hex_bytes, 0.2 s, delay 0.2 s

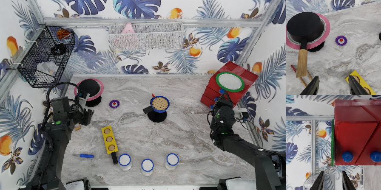R 401 646 509, 44 -1 90, 0 100 1, 30. L -262 690 452, 21 64 74, 95 3 -30, 52. Camera 874, 0 78 62, 100 -1 0

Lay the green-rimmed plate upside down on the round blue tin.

8007FC800800800800AB17AC7337F087880D7AB708
